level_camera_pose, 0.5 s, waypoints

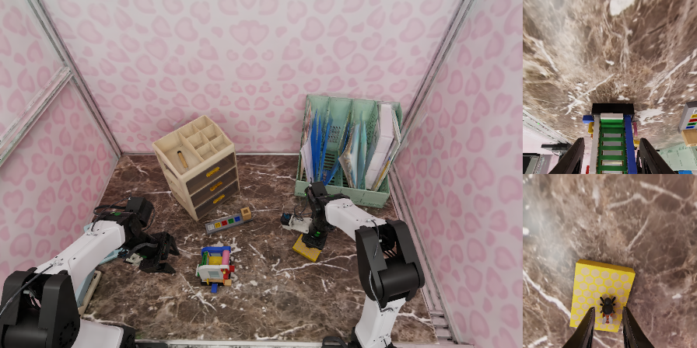R 151 871 428, -12 99 7, 39 -2 92, 30. L -268 818 338, 42 91 -1, 4 0 100, 53. Camera 912, -1 77 63, 100 1 0
R538718357488599507539498592030 L433705334542591499504500600053

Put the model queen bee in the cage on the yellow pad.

R538720357488599506540500592030 L433705335542591499503500600053
